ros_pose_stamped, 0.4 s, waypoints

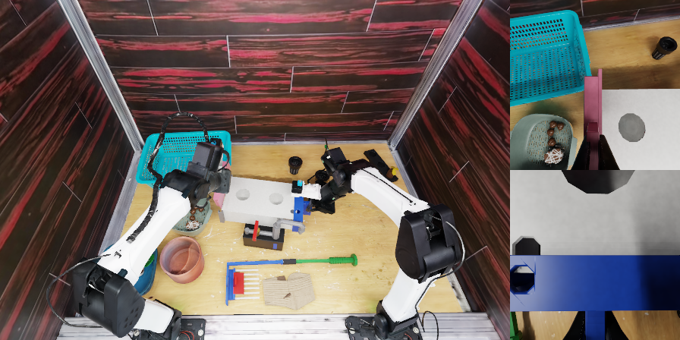R 343 -125 113, 7 44 -89, 99 -15 0, 12. L 379 165 238, 68 -12 -72, -17 -99 0, 10. Camera -117 52 882, 63 0 -78, -1 -100 -1
right_pose: {position: {x: 0.3430, y: -0.1250, z: 0.1129}, orientation: {x: -0.737, y: -0.635, z: -0.175, w: 0.149}}
right_gripper: {position: 0.0118}
left_pose: {position: {x: 0.3788, y: 0.1648, z: 0.2375}, orientation: {x: 0.924, y: -0.079, z: 0.372, w: 0.032}}
left_gripper: {position: 0.0099}

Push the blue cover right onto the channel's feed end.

right_pose: {position: {x: 0.3506, y: -0.0932, z: 0.1205}, orientation: {x: -0.720, y: -0.630, z: -0.225, w: 0.184}}
right_gripper: {position: 0.0000}
left_pose: {position: {x: 0.3816, y: 0.1596, z: 0.2299}, orientation: {x: 0.930, y: -0.077, z: 0.359, w: 0.027}}
left_gripper: {position: 0.0000}
